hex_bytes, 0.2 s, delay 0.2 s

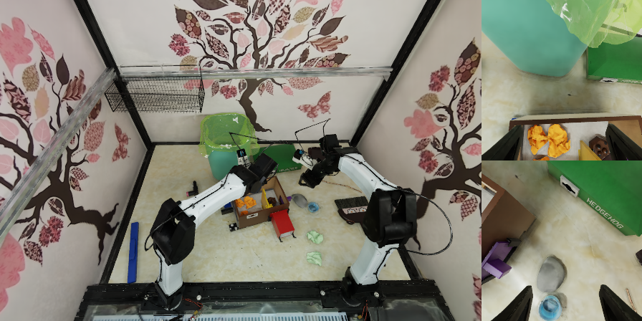R 265 756 540, -35 90 27, 63 1 78, 68. L 14 709 508, -9 74 67, 97 -10 24, 86. Camera 889, -1 76 64, 100 1 0

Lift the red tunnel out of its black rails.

7C47E37BD81581C7AB4467318BB7747F979C7FC10D
